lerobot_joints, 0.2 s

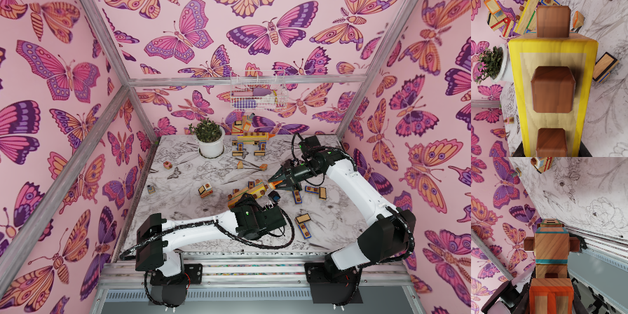R joints 18 87 83 -67 -56 50, 256 -76 264, -9 84 -53, -44 -51 -74, 31. L joints -75 91 76 -56 -56 -6, 222 20 216, 85 4 -53, -44 -51 -74, 31. Camera -121 59 908, 62 1 -79, -1 -100 -2
{"right_j1.pos": 18.2, "right_j2.pos": 87.2, "right_j3.pos": 83.4, "right_j4.pos": -67.3, "right_j5.pos": -56.2, "right_j6.pos": 50.5, "right_grip.pos": 34, "left_j1.pos": -75.2, "left_j2.pos": 91.5, "left_j3.pos": 76.1, "left_j4.pos": -55.7, "left_j5.pos": -56.3, "left_j6.pos": -6.5, "left_grip.pos": 34}

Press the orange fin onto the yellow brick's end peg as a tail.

{"right_j1.pos": 18.7, "right_j2.pos": 87.5, "right_j3.pos": 82.8, "right_j4.pos": -66.0, "right_j5.pos": -56.3, "right_j6.pos": 50.8, "right_grip.pos": 0, "left_j1.pos": -75.2, "left_j2.pos": 91.5, "left_j3.pos": 76.0, "left_j4.pos": -55.7, "left_j5.pos": -56.3, "left_j6.pos": -6.5, "left_grip.pos": 0}
